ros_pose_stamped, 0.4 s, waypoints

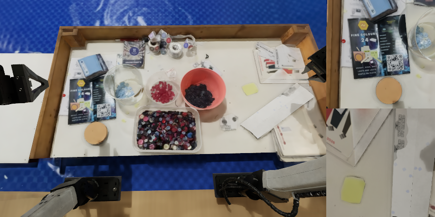R 365 -482 185, 15 -20 -97, -85 -53 -2, 23. L 277 327 317, 46 -2 -89, 2 -100 3, 94. Camera 130 20 606, 28 -2 -96, -2 -100 1
right_pose: {position: {x: 0.3648, y: -0.4815, z: 0.1854}, orientation: {x: 0.868, y: -0.480, z: 0.114, w: 0.053}}
right_gripper: {position: 0.0228}
left_pose: {position: {x: 0.2770, y: 0.3271, z: 0.3171}, orientation: {x: 0.971, y: 0.015, z: 0.237, w: 0.012}}
left_gripper: {position: 0.0940}

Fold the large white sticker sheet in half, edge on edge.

right_pose: {position: {x: 0.3716, y: -0.4823, z: 0.1737}, orientation: {x: 0.866, y: -0.486, z: 0.102, w: 0.059}}
right_gripper: {position: 0.0240}
